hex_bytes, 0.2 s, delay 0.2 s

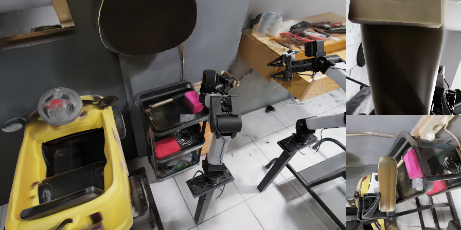R 494 598 859, -81 45 38, 48 88 -1, 75. L 303 654 837, 82 11 56, 1 -98 19, 39. Camera 912, 0 73 68, 100 0 0

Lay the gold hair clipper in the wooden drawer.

77A7F89288F776586B31680B7F38018048077FCFFF
